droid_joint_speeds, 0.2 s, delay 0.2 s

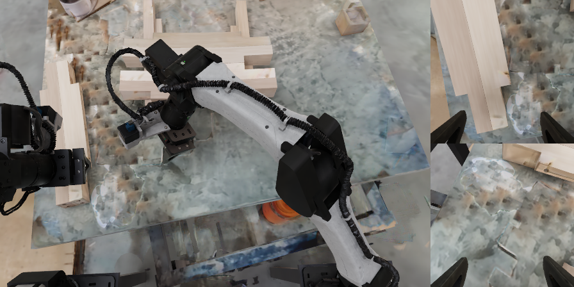R joints 43 139 127 -70 -33 -76, 302 109 92, -29 48 -83, 85 53 0, 82. L joints 0 68 48 -51 4 -2, 250 290 111, 33 -7 -94, 1 -100 8, 82. Camera 56 6 723, 36 -4 -93, -4 -100 3

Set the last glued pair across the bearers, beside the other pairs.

[0.00, -0.02, -0.04, 0.03, 0.00, 0.00, 0.12, 0.01, -0.06, -0.13, 0.06, -0.02, -0.10, 0.12]
